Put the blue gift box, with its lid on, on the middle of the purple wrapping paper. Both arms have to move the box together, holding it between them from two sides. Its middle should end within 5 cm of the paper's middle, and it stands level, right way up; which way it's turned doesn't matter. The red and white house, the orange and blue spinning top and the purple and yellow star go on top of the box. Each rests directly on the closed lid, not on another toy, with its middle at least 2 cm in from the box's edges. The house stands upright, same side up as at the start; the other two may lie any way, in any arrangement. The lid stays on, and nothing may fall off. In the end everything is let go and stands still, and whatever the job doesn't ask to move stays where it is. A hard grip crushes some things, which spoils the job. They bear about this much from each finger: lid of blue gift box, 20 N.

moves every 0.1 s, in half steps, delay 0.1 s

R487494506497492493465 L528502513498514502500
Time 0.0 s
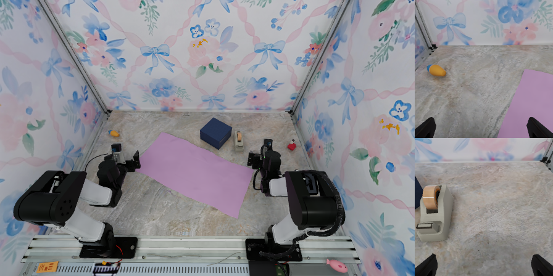C552 R568687376507541591600499492092 L411683373495523597600503505092

R476488510494484489465 L556504527495530503500
R474484512496484489482 L556502527497530504500
R467470519498478486500 L570500533497536504500
R462464522499474484500 L577502535495542503500
R469468519500478486500 L568500531497536504500
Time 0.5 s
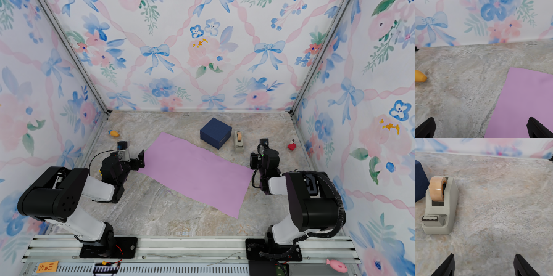C552 R565688376503546589600493499057 L419684377508525596600504491092

R467468519498476486500 L574500532497540506500
R463472518497474483500 L580506529495544505500
R467472517498478486500 L569504525495538505500
R460470520498476486500 L575504526495540505500
R456472519497474483500 L581506527495544505500
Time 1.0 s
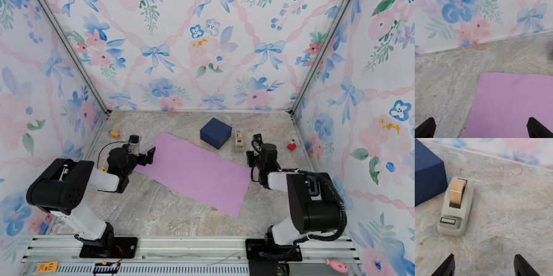C552 R560686379496549587598486512057 L430684384526527592596505471092

R463472518498478486500 L569506525495538503500
R460472520498476486500 L575506524495542505500
R459480518497476483500 L579508525495544505500
R463480516498478488500 L570506521495538503500
R459484518496476485500 L574508520495542503500
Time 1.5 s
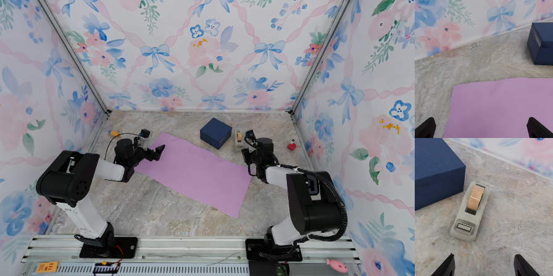C552 R553683382489553584594477526057 L443685391547531583586506449092

R459494518493474483500 L580510519493546505500
R463496516494478487500 L568508519495538503500
R459500518492476485500 L574506518495542505500
R457504515490476484500 L578512517493546505500
R461502516492478487500 L567510515493538503500
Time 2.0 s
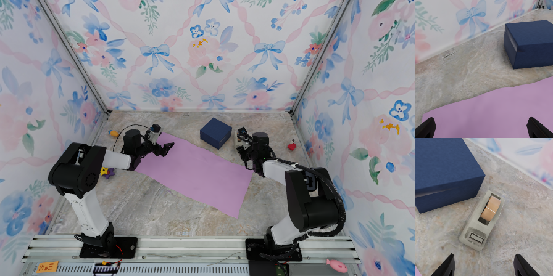C552 R547682384484557581587470539057 L455685397563534570573506431092

R459502516494476487500 L573512514493542503500
R459506516492474485500 L577514510491546505500
R461504514494478487500 L565512510493540503500
R459502516494476485500 L569512509493542505500
R461504514492474485500 L574516508489546504500
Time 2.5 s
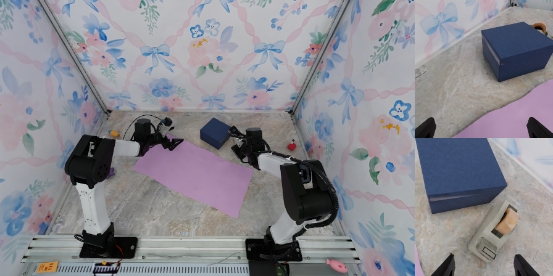C552 R541684387479562575578465551057 L468686403576536553555505417092

R468504513494478487500 L564514508491538503500
R466506511494478487500 L564514502491540503500
R466510509492478487500 L559518495489540504500
R464508512492478487500 L560516504489540502500
R472504510495482491500 L544514493489530502500
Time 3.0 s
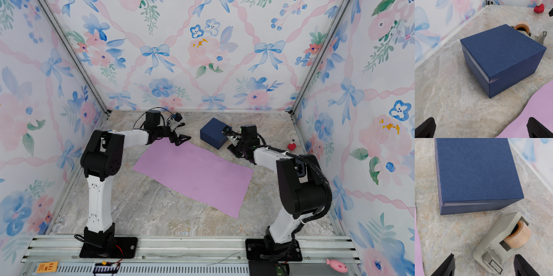C552 R536685389476567570568460562057 L480686409585539535537505407092

R477504504495484493500 L535518485489528502500
R479504505495486493500 L533516485490526500500
R476502508497486495500 L533512493492524499500
R476502508497488495500 L532512491492522499500
R477502506497488495500 L528512488492520499500
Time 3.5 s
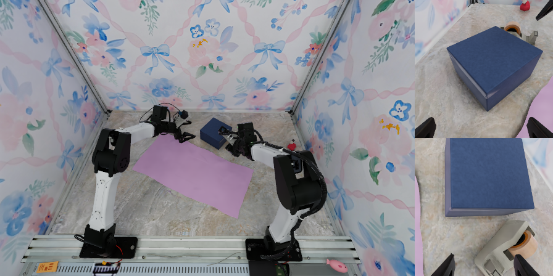C552 R533687390475571566561459567057 L486687411588541524525503403092

R479502507496490497500 L526508490492520499500
R479500507498490498500 L524508490492518499500
R481500507498490498500 L524508490494518499500
R481500505498490498500 L521510485492516499500
R483498505498492500500 L517510484492514497500
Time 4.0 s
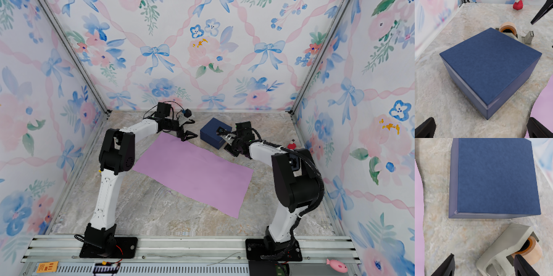C552 R532688391474572564557458570057 L489687413589543517518502402092

R485496504498494500500 L511508483494510497500
R487496506 L508506485494508497500
R487496506 L508504487496508497500
R487496506 L508504487496508497500
R489498502 L508502489496506497500
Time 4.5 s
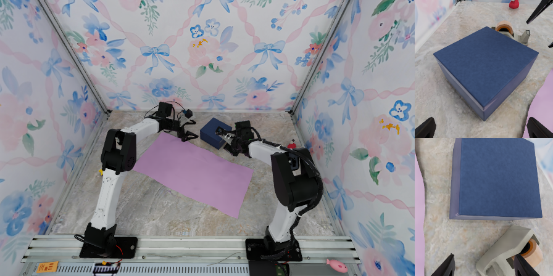C552 R531687391474573563556458572057 L490688412589543514515501401092

R492498501 L507502493
L505500497
hold
hold
hold
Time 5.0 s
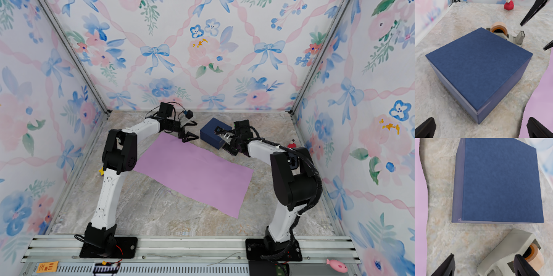C552 R530687391472573563555459573057 L491689410590542511513499401092

hold
R498526514 L512526504
R494552525 L524552504502500500500
R492564539 L540566502
R490556547 L548564502
R489520555510500504500 L548538506
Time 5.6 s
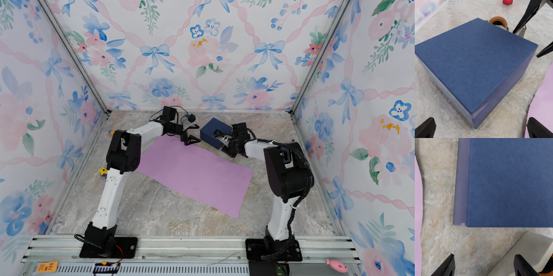C552 R529697394473576559555462574057 L495696409590542509510498401092

R489492557514500504500 L541512513504494499500
R478480549517498507500 L540494504507500497500
R469482540519494509500 L542488489505506495500
R463486530520492511500 L549490471503512492500
R453482531524488514500 L560490457504518490500
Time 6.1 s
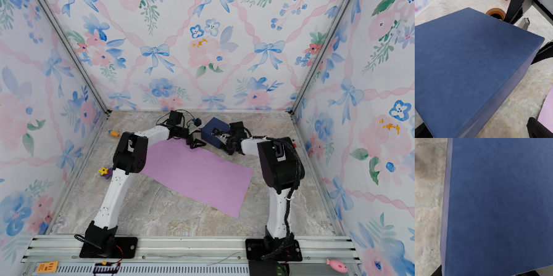C552 R527701401473574561555460573057 L501701409590543508510498401092

R455478527522488514500 L558490455502518490500
R456474523522488514500 L556490452500520490500
R457428517520488513500 L557454446498520489500
R457384515518488513500 L556420444498520489500
R445354491518490513500 L541396423498520489500
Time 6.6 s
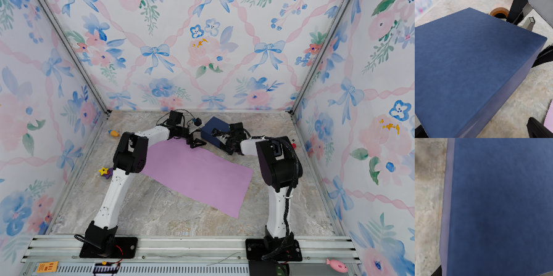C552 R527702402473574562555459573057 L501701410590543510512500401092

R444358493520490513500 L539398423498520489500
R434344479524490516500 L525378409500520488500
R428374468526492516500 L514394397502520488500
R419398451524492516500 L501418379502520488500
R424416455525496518500 L502432385504520486500
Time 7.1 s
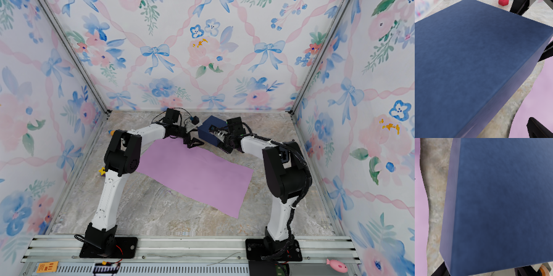C552 R522689393472576559553460575057 L497693403589544509512496401092

R428426456525498518500 L504440389508522485500
R430430458525500520500 L503438391511522483500
R433428465527500521500 L505432395513522482500
R430424467529502521500 L498426398515520480500
R431424465529502523500 L496424400517522480500
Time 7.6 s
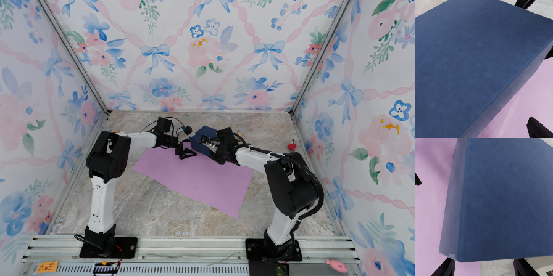C552 R513689378472577557551462577057 L488694387588547508514491401092

R434426469529504523500 L497426402517522480500
R434428467528504525500 L495430402517522480500
R433432463526504524500 L492434399518522479500
R435434465524504524500 L493436402516522478500
R435442465524506526500 L491446401514522478500
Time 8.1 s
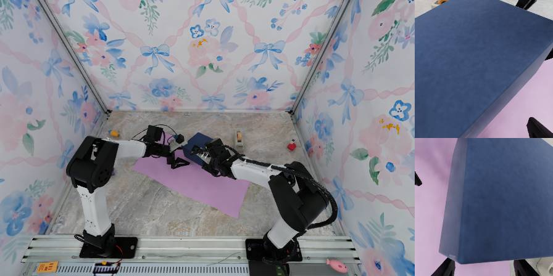C552 R505688364472576558551460576057 L480693373587548509515492401092

R437452462522506526500 L491456401514522478500
R443458466522506526500 L495462404514524478500
R448476482522506526500 L503480419514524478500
R454490499522508528500 L508494436514522478500
R459496514522508528500 L516502450514522478500
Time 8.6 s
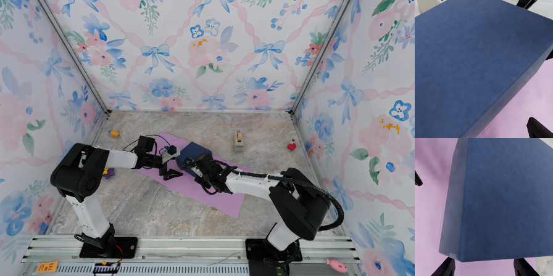C552 R498691352472576559551460576057 L473696361587548509514493401092

R464498525522506528500 L518506460512520478500
R465494531522506526500 L524508465509522479500
R463488530522502528500 L524508465507520481500
R479490519514502516500 L509498483506510489500
R493492507507500509500 L495494495505500495500
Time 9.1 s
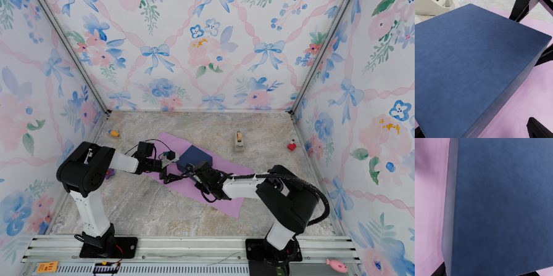C552 R499700351475575561554459573057 L473701360590543510512498401092

R495484505505500507500 L492492497502498498500
R500480488505500507500 L476488498
R502478476505500507500 L464484496
R505476468505500507500 L460482496
R514460464505504505500 L456462497
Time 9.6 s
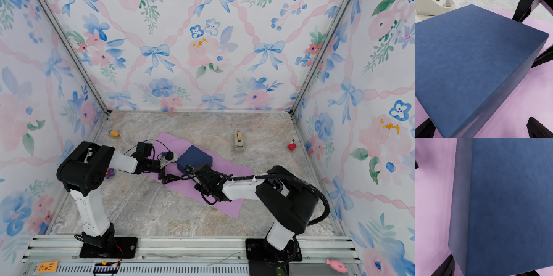C552 R498700349473575561553459574057 L471701361590543510512498401092

R522448463504506503500 L458440495
R524458474504508501500 L470440497507502497500
R527478486502508498500 L483456495
R527500494501510496500 L494478489
R525506496501508496500 L496488489
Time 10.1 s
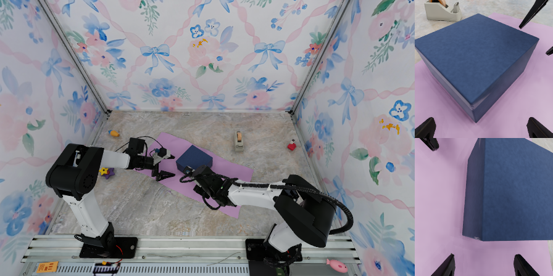C552 R497692344469573561553460575057 L465696361590542510512499401092

R522502500502508498500 L497486493
R520500499502508498500 L497484495
R516498501504506499500 L496484497
R510492502504506501500 L496488497
R506494503 L496494497
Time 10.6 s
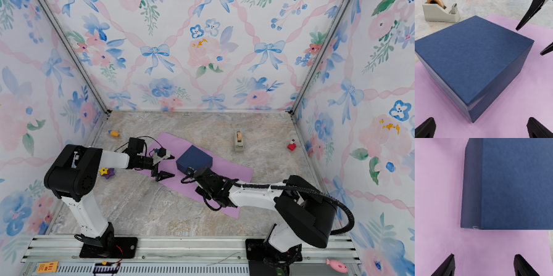C552 R500693343472574562554459573057 L465694361590542510511499401092

R500496502 L497502495
L499506494
L499504496
hold
hold
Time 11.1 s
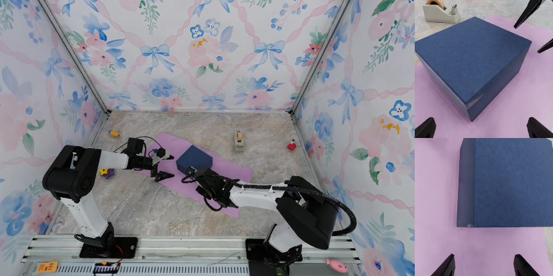C552 R501693344473573563556458572057 L465694360590542510511499401092

hold
R525490510499510504500 L482492501497496508492
R551480522499522508500 L462486500494492513492
R565474527498528510500 L451482500494490515495
R578472533498534510500 L447482504495488519500
R582478531494536509500 L443488501492488523500
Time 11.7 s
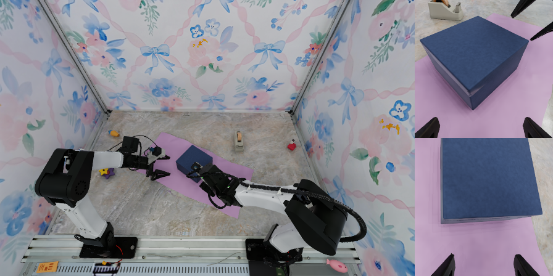C552 R506689346476571566564460566057 L460691360589544512515497401084

R579486527493534507500 L447494500490490523500
R581488525493534507500 L443494499490488525500
R581488525492534509500 L442496497490488527500
R577488524494532509500 L444498495490490525500
R577490526494534509500 L442496497490490525500
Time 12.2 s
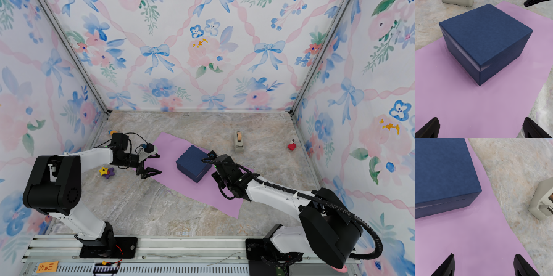C552 R522684353488570570580465549057 L449687359582554517523495403084

R575490526494534511500 L438498496488490526500
R571492526494530511500 L442500495488490524500
R572488530496532514500 L438498494490490525500
R572484534498532514500 L435500492490490525500
R564482532498530514500 L438500494490490525500
